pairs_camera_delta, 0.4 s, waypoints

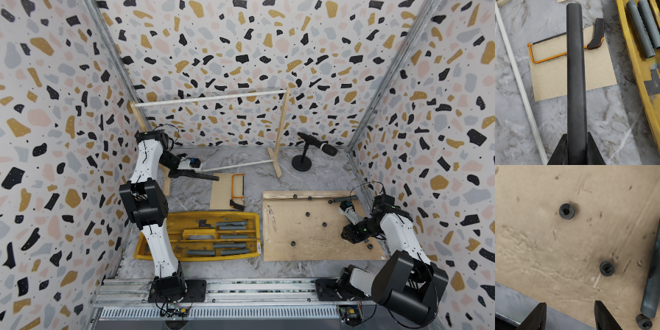R 404 278 825, -21 48 85, 90 -25 36, 41. L -235 41 877, 55 48 68, -17 87 -47, 14. Camera 894, 1 -64 -77

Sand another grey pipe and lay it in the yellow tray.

R: position x=+64 y=-20 z=+5 rotation rx=+4.1 ry=+5.7 rz=+1.6 grip=+1 | L: position x=+0 y=+0 z=+0 rotation rx=+0.1 ry=+0.0 rz=+0.0 grip=-14
